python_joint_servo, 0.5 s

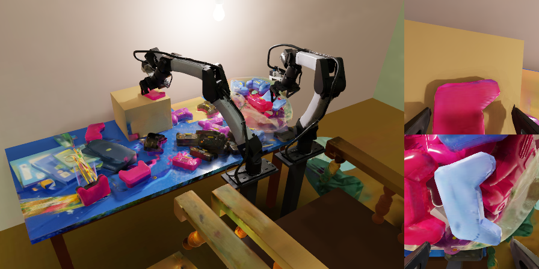R joints -18 69 60 -63 -5 -17, 242 -198 158, 32 0 -95, 0 -100 0, 91. L joints 20 132 132 -50 7 6, 570 328 190, 64 11 -76, 20 -98 2, 91. Camera -777 828 864, 72 -42 -55, -50 -86 0
right.servo_j([-0.315, 1.206, 1.039, -1.106, -0.094, -0.291])
right.gripper.move(0.091)
left.servo_j([0.345, 2.311, 2.304, -0.869, 0.125, 0.103])
left.gripper.move(0.091)

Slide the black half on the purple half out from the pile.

right.servo_j([-0.321, 1.192, 1.125, -1.209, -0.092, -0.291])
right.gripper.move(0.092)
left.servo_j([0.394, 1.991, 2.028, -0.950, 0.120, 0.175])
left.gripper.move(0.092)
